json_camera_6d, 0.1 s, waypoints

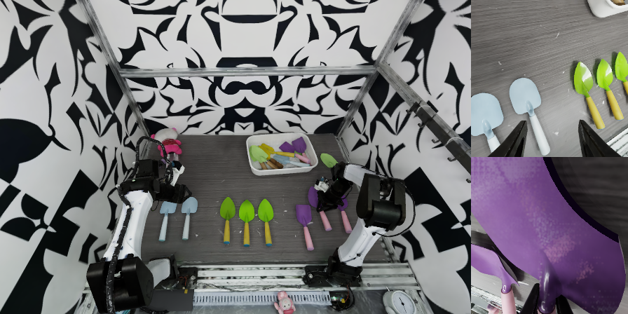R 385 240 920, -28 76 58, 96 18 22, 17. L -206 143 802, 41 21 89, 90 7 -43, 55. Camera 895, 0 -62 -78
{"right": {"position": [0.385, 0.240, 0.920], "rotation": [-0.067, -0.622, 0.780, 0.958, 0.178, 0.224], "gripper": 0.017}, "left": {"position": [-0.206, 0.143, 0.802], "rotation": [0.147, -0.976, 0.159, 0.902, 0.067, -0.426], "gripper": 0.055}}

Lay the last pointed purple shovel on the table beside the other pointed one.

{"right": {"position": [0.383, 0.237, 0.922], "rotation": [-0.052, -0.633, 0.772, 0.940, 0.230, 0.252], "gripper": 0.000}, "left": {"position": [-0.206, 0.142, 0.801], "rotation": [0.146, -0.977, 0.157, 0.903, 0.067, -0.424], "gripper": 0.056}}
